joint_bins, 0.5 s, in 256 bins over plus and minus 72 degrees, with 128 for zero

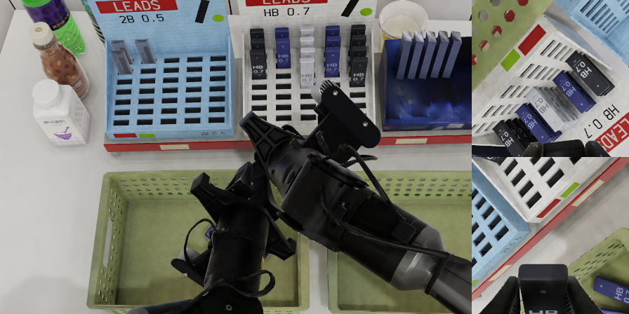R joints 56 104 -97 -29 56 105, 339 43 210, 60 22 -77, -45 -71 -55, 19. L joints -67 88 -49 84 56 107, 316 82 174, 91 -1 -42, 30 72 63, 19. Camera -3 -3 879, 44 14 -89, 10 -99 -10

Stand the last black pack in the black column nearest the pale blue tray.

128 128 128 128 128 128 31 128 128 128 128 128 128 76
